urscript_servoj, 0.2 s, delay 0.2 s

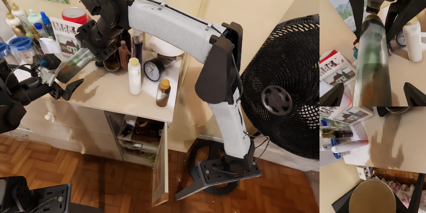R joints 46 127 129 -51 -6 85, 388 121 210, 37 53 -76, -46 -61 -65, 46. L joints -4 76 24 38 36 36, 350 187 170, 74 -64 -19, -65 -61 -45, 91. Camera -82 5 557, 55 -18 -82, -18 -98 9
servoj([0.8064, 2.2220, 2.2493, -0.8968, -0.1058, 1.4830]) # right
rq_move(127) # right
servoj([-0.0651, 1.3207, 0.4170, 0.6622, 0.6336, 0.6275]) # left
rq_move(2) # left

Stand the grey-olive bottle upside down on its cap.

rq_move(250) # right
rq_move(118) # left
